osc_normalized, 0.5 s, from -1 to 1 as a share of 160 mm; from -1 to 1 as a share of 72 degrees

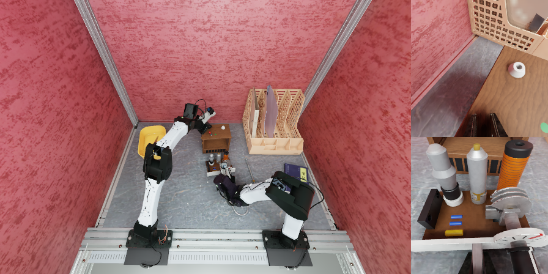R 307 -37 32, 82 13 -56, 18 -98 4, 10. L 560 37 166, 46 -64 -61, -82 -57 -2, 17. Camera -119 63 891, 63 -1 -77, 0 -100 1

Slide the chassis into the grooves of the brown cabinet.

[0.083, 0.119, 0.115, 0.014, -0.007, -0.041, 1.00, 0.002, 0.010, 0.001, 0.000, -0.001, 0.003, 0.65]
